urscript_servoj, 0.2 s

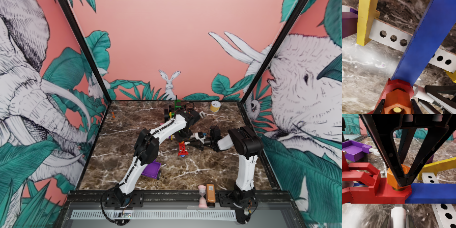R joints 14 120 43 44 -76 -35, 312 -61 54, -3 99 -13, 100 3 2, 16. L joints -46 131 122 -81 -2 -73, 310 -12 92, 1 2 -100, 44 -90 -1, 26. Camera -118 71 880, 63 -2 -77, 0 -100 2
servoj([0.2397, 2.0956, 0.7457, 0.7612, -1.3266, -0.6080]) # right
rq_move(210) # right
servoj([-0.8032, 2.2809, 2.1207, -1.4097, -0.0311, -1.2664]) # left
rq_move(182) # left

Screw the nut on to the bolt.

servoj([0.2394, 2.0858, 0.7466, 0.7419, -1.3254, -0.6123]) # right
rq_move(248) # right
servoj([-0.8095, 2.2828, 2.1237, -1.4128, -0.0400, -0.6343]) # left
rq_move(255) # left
